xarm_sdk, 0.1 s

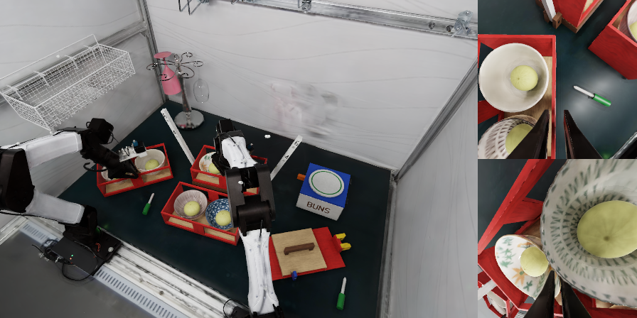R 404 29 74, 21 28 -94, -37 -86 -34, 11. L 239 309 90, 35 -35 -87, -68 -74 2, 22. Camera -134 -299 817, 61 30 -73, 44 -90 0
right.set_servo_cartesian([403.9, 28.8, 74.1, -160.1, -4.6, -24.8])
right.set_gripper_position(101)
left.set_servo_cartesian([238.7, 309.2, 89.7, 178.7, -29.7, -41.9])
left.set_gripper_position(204)

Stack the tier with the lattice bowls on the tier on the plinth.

right.set_servo_cartesian([402.4, 26.0, 82.5, -161.1, -4.6, -24.9])
right.set_gripper_position(92)
left.set_servo_cartesian([245.6, 310.5, 72.5, 179.7, -30.1, -42.3])
left.set_gripper_position(205)
